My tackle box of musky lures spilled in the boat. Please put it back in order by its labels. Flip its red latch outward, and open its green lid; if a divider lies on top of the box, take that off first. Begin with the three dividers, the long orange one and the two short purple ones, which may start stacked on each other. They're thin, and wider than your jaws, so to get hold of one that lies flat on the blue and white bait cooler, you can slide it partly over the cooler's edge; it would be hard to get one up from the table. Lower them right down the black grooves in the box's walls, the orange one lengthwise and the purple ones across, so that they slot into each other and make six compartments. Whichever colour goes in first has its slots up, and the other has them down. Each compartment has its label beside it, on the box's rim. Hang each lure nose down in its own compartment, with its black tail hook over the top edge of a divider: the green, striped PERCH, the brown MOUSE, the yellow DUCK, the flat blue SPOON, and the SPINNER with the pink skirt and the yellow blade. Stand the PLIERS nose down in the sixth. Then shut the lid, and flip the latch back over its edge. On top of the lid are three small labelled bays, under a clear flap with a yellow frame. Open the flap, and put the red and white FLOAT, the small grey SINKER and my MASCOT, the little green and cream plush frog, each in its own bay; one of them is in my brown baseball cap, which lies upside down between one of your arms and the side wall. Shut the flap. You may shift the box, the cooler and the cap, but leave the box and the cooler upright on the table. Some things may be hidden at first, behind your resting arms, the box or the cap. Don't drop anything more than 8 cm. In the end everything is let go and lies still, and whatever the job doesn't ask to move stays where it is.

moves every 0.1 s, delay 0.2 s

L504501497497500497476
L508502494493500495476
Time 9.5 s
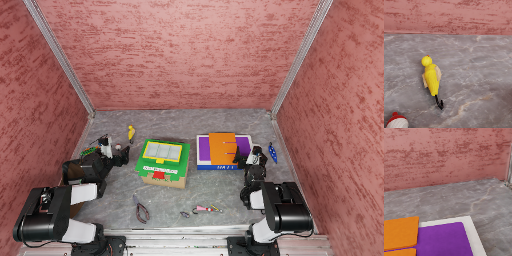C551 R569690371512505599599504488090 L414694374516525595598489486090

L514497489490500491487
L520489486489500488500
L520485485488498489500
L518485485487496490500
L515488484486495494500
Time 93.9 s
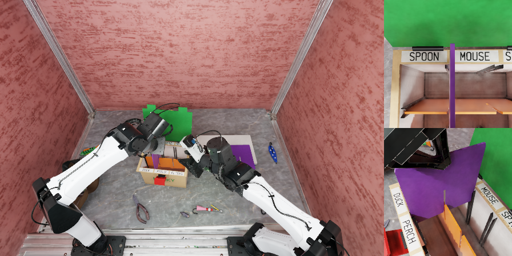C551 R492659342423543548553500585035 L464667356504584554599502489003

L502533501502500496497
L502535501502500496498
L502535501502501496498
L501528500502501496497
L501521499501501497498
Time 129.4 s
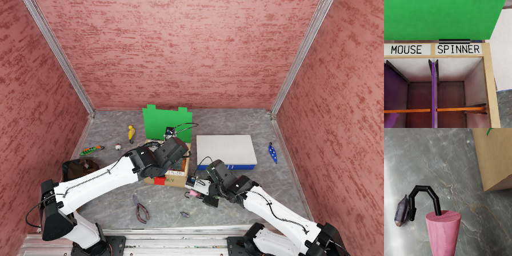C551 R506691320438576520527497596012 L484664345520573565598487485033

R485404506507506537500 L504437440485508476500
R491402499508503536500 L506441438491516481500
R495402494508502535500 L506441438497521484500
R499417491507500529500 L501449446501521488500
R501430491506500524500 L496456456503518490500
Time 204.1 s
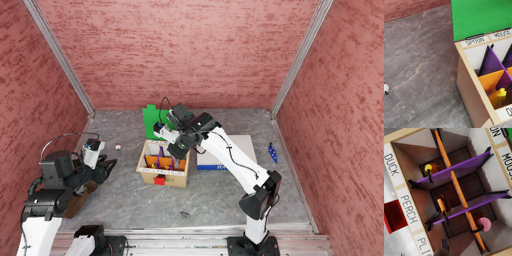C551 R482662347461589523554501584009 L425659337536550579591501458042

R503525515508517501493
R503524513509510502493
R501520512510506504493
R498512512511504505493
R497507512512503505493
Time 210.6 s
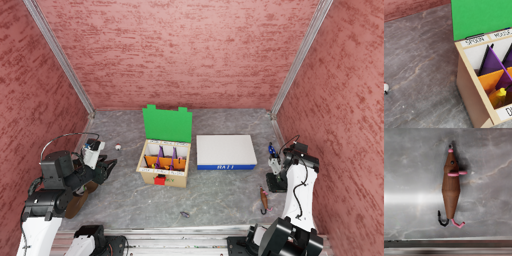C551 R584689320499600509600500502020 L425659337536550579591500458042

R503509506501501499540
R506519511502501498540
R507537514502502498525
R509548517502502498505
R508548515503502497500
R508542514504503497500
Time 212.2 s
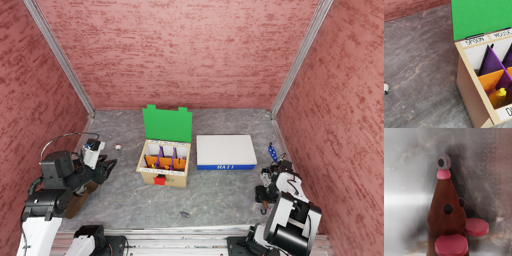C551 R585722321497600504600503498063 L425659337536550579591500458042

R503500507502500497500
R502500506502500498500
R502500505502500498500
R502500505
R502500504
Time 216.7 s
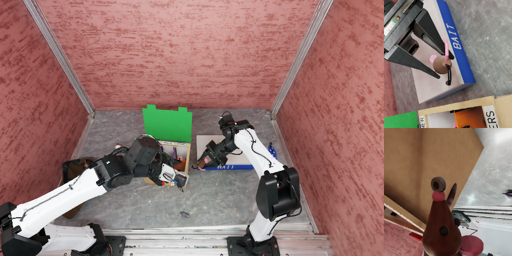C551 R509678342431570483561544434027 L490659330567564536472568432035

R494490499496502504500 L502494502
R494490499498500504500 L502495501
R494491499498500504500 L502496501
R495492499499499503500
R497495499
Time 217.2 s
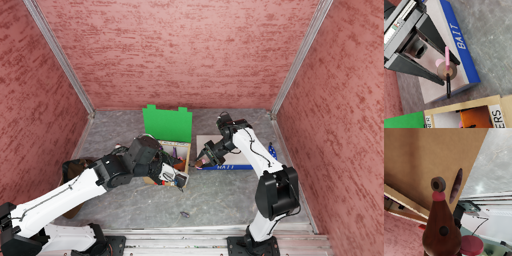C551 R508676342429568482558542430027 L490658331568563537471570434035

R498498499
hold
hold
hold
hold
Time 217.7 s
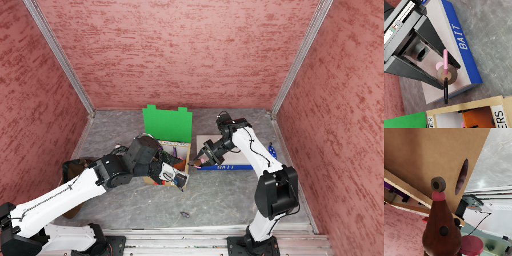C551 R507675341427566481557542429027 L490657331568563538472570435035

L506501502501500499500
L513502505502500497500
L519507508502500497500
L523512510
L519515509
L514516507
L506511504
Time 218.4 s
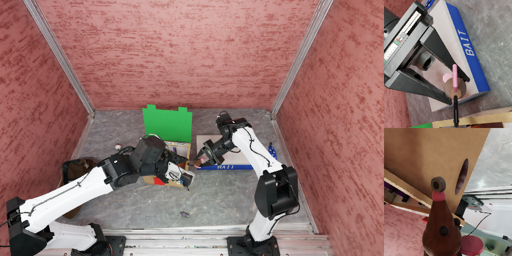C551 R507675341427566481557542429027 L497660333570560538472572437035

L502508502
L500508500
L499510499497499501500
L499510499497499502500
L499510499497499502500
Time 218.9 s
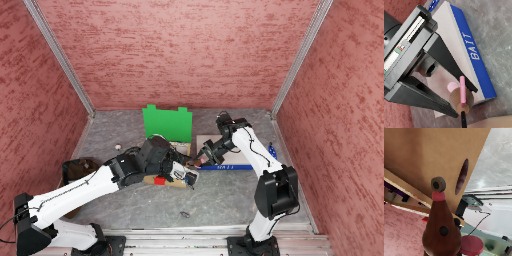C551 R507675341427566481557542430027 L499660335571558539473574438035

L498509499497499501500
L498508498
L498505498
hold
L500497500
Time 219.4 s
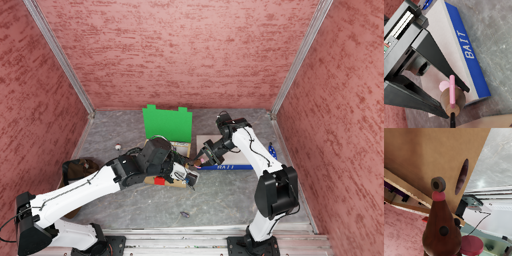C551 R507675341427566481557542430027 L499663335570561538473571436035

L500497500
L500497500
L500497500
L500497500
L500498500
L500498500
L500498500
L500498500
L500498500501501500465
L500498500501501500465
L500498500501501500487
hold
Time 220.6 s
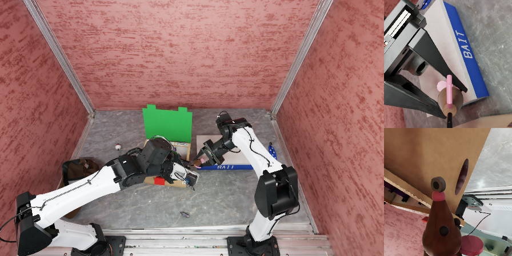C551 R507675341428566481557542430027 L499663335570561538473571435004

hold
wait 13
R503499499499501500525
R505497498498501500525
R515488502499501499516
R524479505500500499500 L499499502499497499497
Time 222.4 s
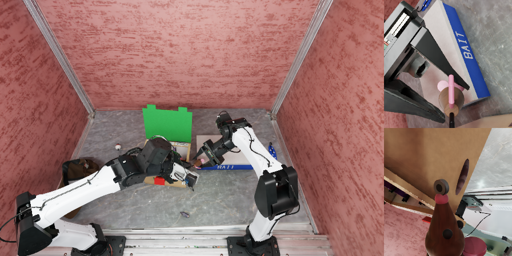C551 R506675341427566481557542430051 L499663334570561537470572437003

R520464510515500496500 L499500503499496500497
R513457511527499494500 L498500503499496500497
R500447504540499495500 L489496510496489500497
R492436501551498497500 L480493516494482500497
R491441500552498501500 L463481525490470497497
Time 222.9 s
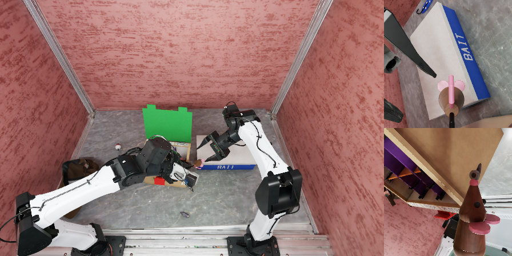C551 R511664347430571495559553439051 L499662334570561537472572436003

R494454504549498504500 L449472533487459494497
R498478508535499504500 L436467534484450491497
R497490510525499504500 L432469530483445490497
R496493511517499503500 L433478523481443488497
R497493508512499502500 L436486518480441487497
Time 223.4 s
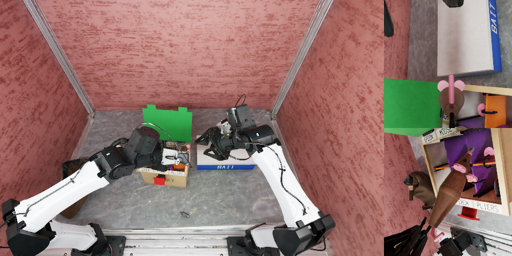C551 R509648343427563527558578476051 L482648344555560558512563424003

R498491506510499502500 L453499513477442485497
R499493503508499501500 L470510511475443484497
R500494502507499501500 L491526514469447483497
R500496501506500501500 L503538515464450481497
R500496500505500500500 L502535514468458482497
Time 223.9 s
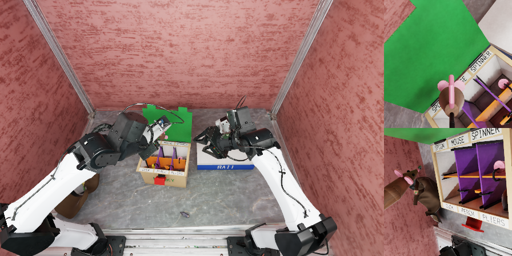C551 R508647345426560531557580482051 L469639350527567569571534439003

R500497500503500500500 L496528512474465484497
R500498501 L490520506482476490497
L492514502489485495497
L496515499492493500497
L498515500494496502497
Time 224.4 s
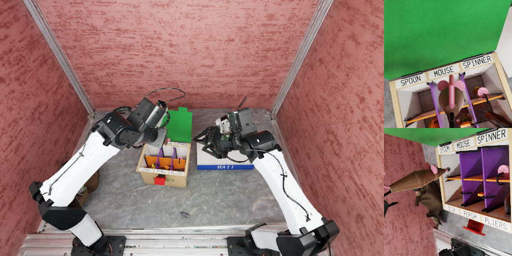C551 R508646345426558533557581485051 L470644354519580558594503466003

L499514502496497503497
L499514503496498504497
L499512503497498504497
L498509503498499503497
L497502502
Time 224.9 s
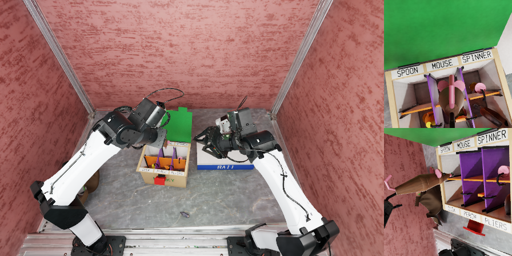C551 R508646345426558533557581485051 L470647353517582554595502468003

L497499501
L498499500
hold
hold
hold
hold
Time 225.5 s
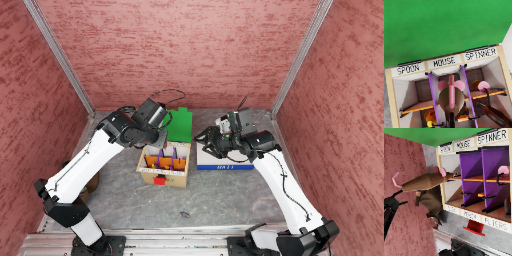C551 R508646345426558533557581485051 L470648354515583554595503469003

hold
L502504502501500499497
L504509504502500498497
L505519506502500497497
L506523507502500495497
L506525508503499494497
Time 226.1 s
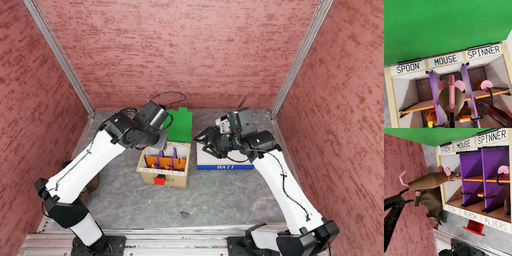C551 R508646345426559533557581485051 L470653354513584552595504469003

L508526508504499493497
L509527506504500493497
L509528505504500493497
L509529504504500493497
L509530504504500493497
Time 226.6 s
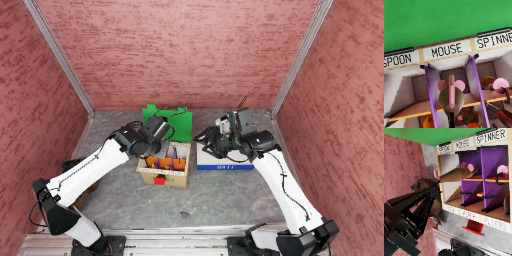C551 R508646345426559533557581485051 L469670354512585552595505470003

L509524503504500493497
L508519501503500494497
L508507501502500495497
L508498501502501495497
L507493501502501495497
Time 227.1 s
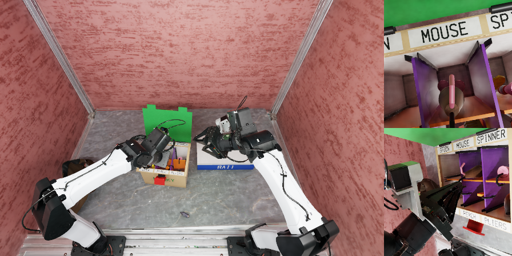C551 R508646345426559533557581485051 L468683354512584552596504471003

L507494500502501495497
L506495499501501496497
L505495499501501496497
L504496499
L503497499
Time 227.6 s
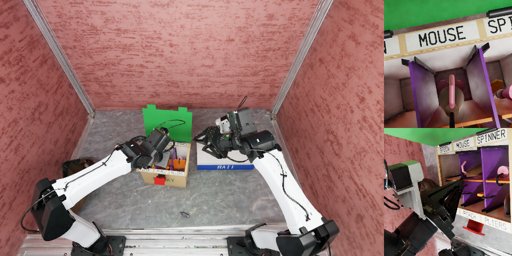C551 R508646345426559533557581485051 L469682355515583554596502471003

L502499499
hold
hold
hold
hold
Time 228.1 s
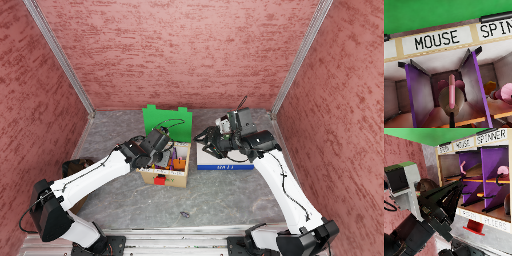C551 R508646345426559533557581485051 L470681355517582554596500470003

hold
L501504501
L502506501
L502512501
L502517501500501500497
L501518501
L501514501
L503506502
L503501503
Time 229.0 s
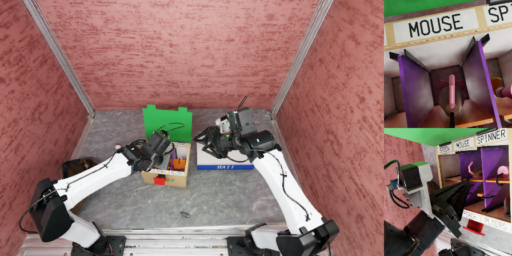C551 R508646345426559533557581485051 L470687354516583553595500470003

L503499503
L502499502
hold
hold
hold
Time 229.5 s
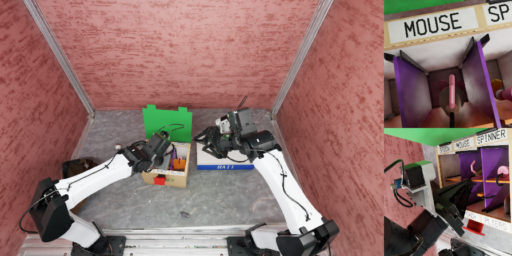C551 R508646345426559533557581485051 L470687354517582554595500470003

R508505511503502497513 L500500500500501502519
R517509522505504494513 L500500500500501502519
R533518538508507487508 L498493498499501502514
R548525551511509482500 L497485496
R558529554512508478500 L497472495
R563530551512507476500 L497463493
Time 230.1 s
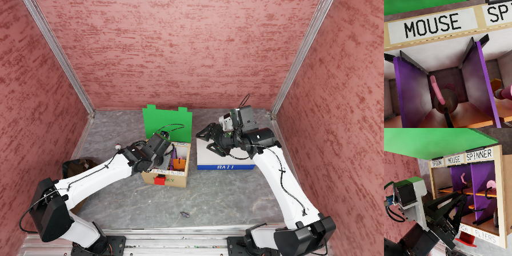C551 R515650354433563540562576484064 L470686354517583554595500470021

R567529545511505475500 L497464493
R570528541510504475500 L496471492499500502500
R573528536508503474500 L495486491
R575528532506502474500 L495496491498500503500
R577528526504501474500 L495499493
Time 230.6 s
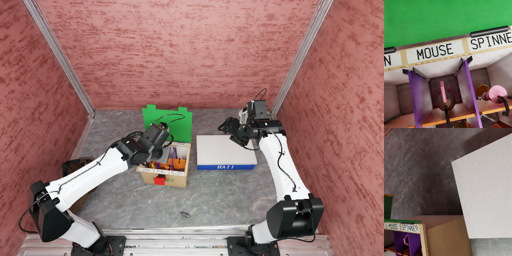C551 R542663372458574552579558481064 L471673354519581555595499470021

R579528521502501474500 L496498495
R580528515500500474500 L497497496
R580529510498499475500 L497497497
R581529504496498476500 L498496498
R581529499494498476500 L498496499
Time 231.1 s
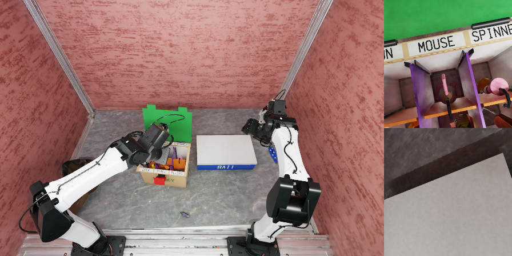C551 R573674380483583552591534476064 L470674353517583553595500469021

R580529492492497477500 L499496500
R579529487491497478500 L500497500
R566524486492496482500
R553520487492496486500
R531511493495495490500
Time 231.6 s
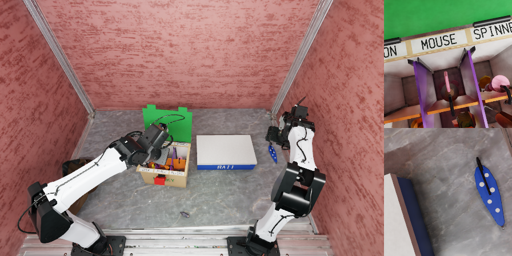C551 R604686376504590543595509472064 L470673353517583554595501469021

R515505498498496494500
R506503499499497496500
R504502500499498497500
R503502499
R503502499
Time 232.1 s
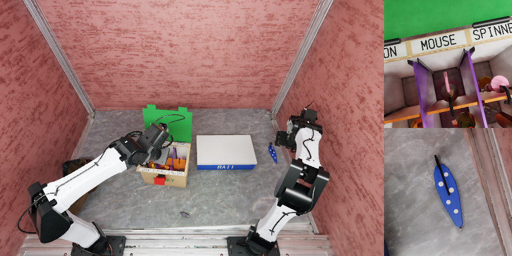C551 R611688375509591541597502475064 L470673353517583554595501469021

R502502499
R502502499
R501502499
R501502499
R500502499
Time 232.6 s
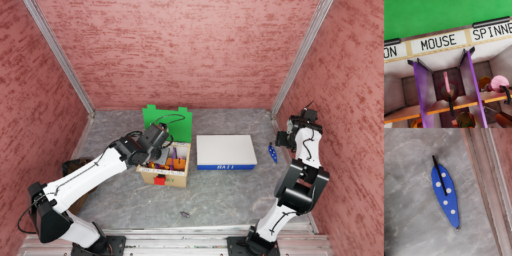C551 R611688375510591540597500476064 L470673353517583554595501469021

R500502499
R500502499
R500502499
R500502499
R500502499
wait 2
R502509508501497500500
R504517517502493499500
R507533528502486497500
R508544536502481496500
R506549535501479497500
R504547532502478497500
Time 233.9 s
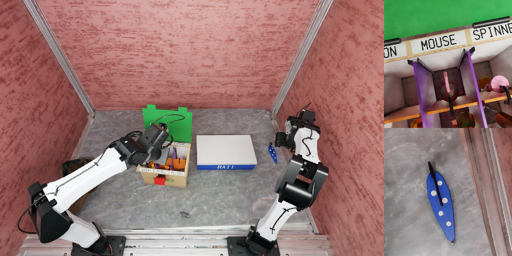C551 R614698380509591540599497484064 L470673353517583554595501469021

R501532524502483498500
R500519518503488499500
R498512512502493501500
R497512509501495502500
R496516506499497503500
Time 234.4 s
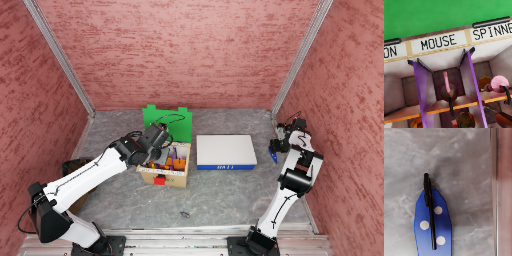C551 R615716386503593537600496501064 L470673353517583554595501469021

R495519504497497504500
R495514503498498504500
R495508504499498503500
R495501504501498502500
R496499504501498502500
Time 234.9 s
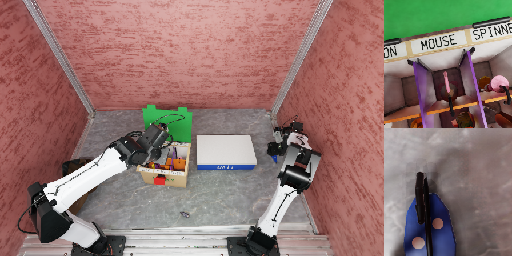C551 R615724386500595532600499503064 L470673353517583554595501469021

R496499504
R495499504501498502500
R495499504
R495499504
R496499503
R496499502
R497500501
R497500501
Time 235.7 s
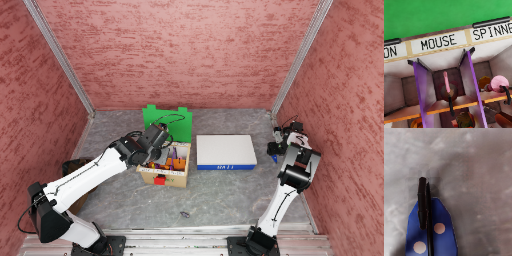C551 R615724386499594533600500504064 L470673353517583554595501469021

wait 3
R500501499
R500502499
R499503498499500501500
R499504498
R499504498
R499504498
R498504498
R498504498
R498504498
R499504498
R499504498
R499504498
R498504499
R498504499
R499504499
R499504498
R499503498
R498503499499500501495
R499503499499500501495
R499503499499500501490
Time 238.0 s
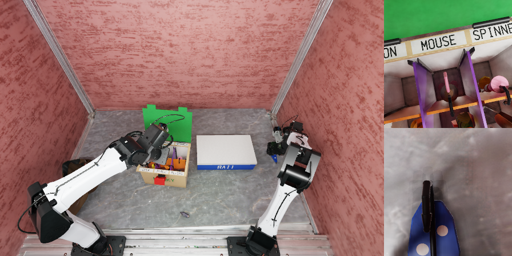C551 R614724387498594534600500505063 L470673353517583554595501469021

R499503498499501500490
R498503497498501500490
R498503496498501501490
R498503496498501501490
R498503495498500501490
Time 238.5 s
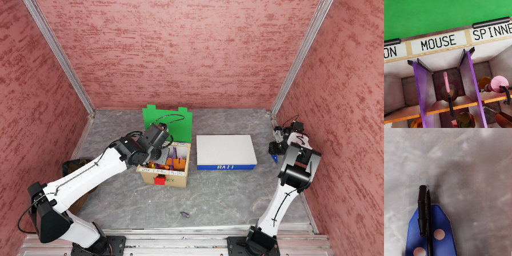C551 R615724388499594535600500504046 L470673353517583554595501469021

R497503495497500501490
R497503495497500501490
R497503494497501501490
R497503494497501501490
R497503494497501501495
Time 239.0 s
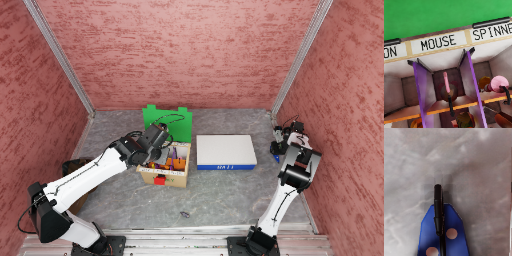C551 R616724388499593536600500504032 L470673353517583554595501469021

R497503494497500501495
R497502494497500501495
R497501494497501501505
R497501495
R497501495
R497501495
R497501495
R497501495
R498501495
R498501495
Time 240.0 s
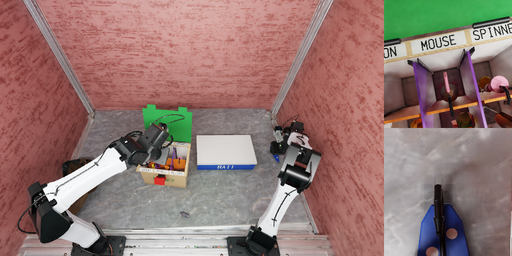C551 R615724388499594535600500504032 L470673353517583554595501469021

R499501496
R499501496
R499501496
R500501497
R500501497
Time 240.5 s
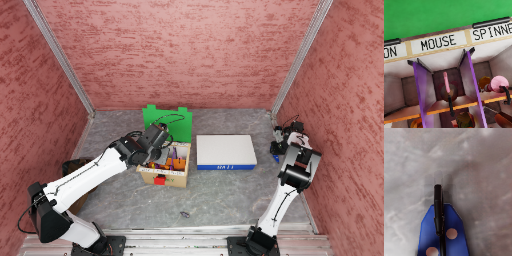C551 R615724387498594534600501503032 L470673353517583554595501469021

R499501497
R499501497
R499501497
R499501498
R499501498
R499501498
R499501497
R499501498
R500493499501499499500 L500500500500500500512
R501486500502499498500 L500500500500500500512
R497471505506497496500 L500500500500500500507
R494456512511495494500
R478444524517488490500 L506494503499495493500
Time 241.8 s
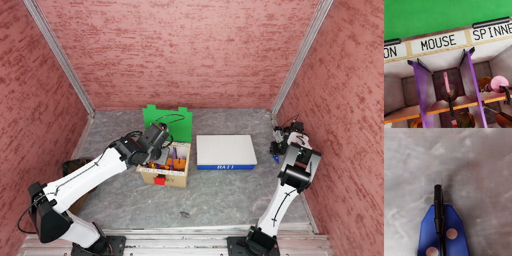C551 R614723386497595532600502504032 L470673353517583554595501469032

R467432538524481487500 L513487505497490486500
R457419550532476484500 L524474511494480474500
R454411557537474483500 L531464516492473464500
R453408555540473484500 L533459516488468459500
R452408554541473485500 L532460514484466456500
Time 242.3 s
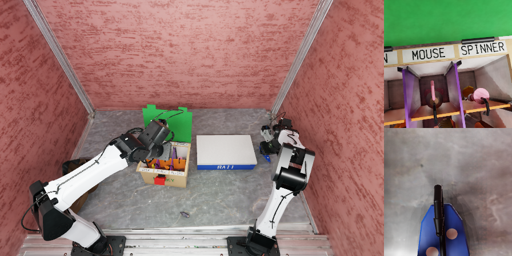C551 R594715386493594532597498525032 L476666356525580555597481483033

R448409547542473487500 L531459513480466455500
R438408543542471489500 L528461512477467454500
R422405537542466492500 L525461511475468454500
R418402533543466494500 L524462509473469454500
R431402526544470494500 L519468507475474461500
